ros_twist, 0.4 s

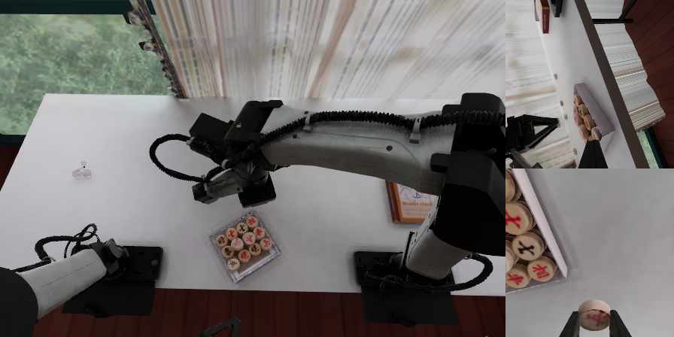R 148 13 71, 1 1 -100, 96 29 1, 24. L -104 42 65, 67 -59 -46, -34 31 -89, 0. Camera -38 2 614, 41 2 -91, 2 -100 -1

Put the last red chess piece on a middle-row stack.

right_twist: {linear: {x: -0.212, y: 0.100, z: -0.010}, angular: {x: 0.02, y: -0.01, z: 0.53}}
right_gripper: {position: 0.018}
left_twist: {linear: {x: 0.000, y: 0.000, z: 0.000}, angular: {x: 0.00, y: 0.00, z: 0.00}}
left_gripper: {position: 0.000}
